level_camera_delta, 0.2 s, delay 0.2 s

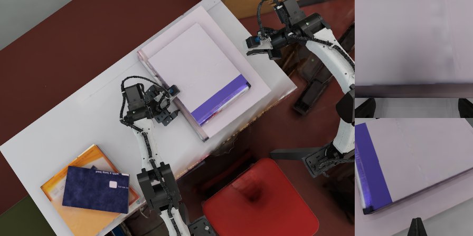R 241 1125 337, -67 71 -19, -25 2 97, 0. L -33 1259 196, 54 75 38, 60 -3 -80, 94. Camera 1283, 0 99 11, 100 0 0

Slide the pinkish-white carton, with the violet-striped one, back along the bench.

R500500500 L565482553514506492501
